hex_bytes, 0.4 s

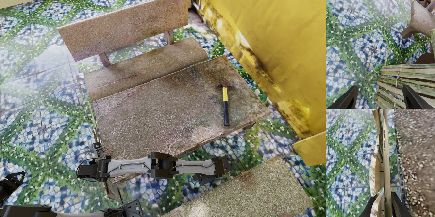R -340 926 163, -39 78 49, 91 23 35, 22. L -683 839 52, -10 77 64, 72 -39 58, 69. Camera 927, 0 89 45, 100 0 0

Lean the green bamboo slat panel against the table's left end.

7848488A67E67FA803FFF8008008008008008003D3
